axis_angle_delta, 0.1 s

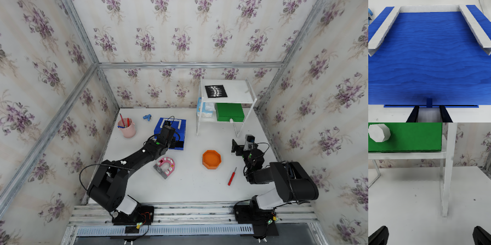R 363 -299 114, 98 1 -18, 0 -100 -4, 93. L 374 143 126, 71 -7 -70, -11 -99 -2, 21. Camera -119 65 882, 63 -2 -77, -1 -100 1

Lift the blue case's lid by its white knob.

left position: 3.8 -0.4 6.0; rotation: -0.12 -0.99 -0.10 5.1; gripper: 1.4
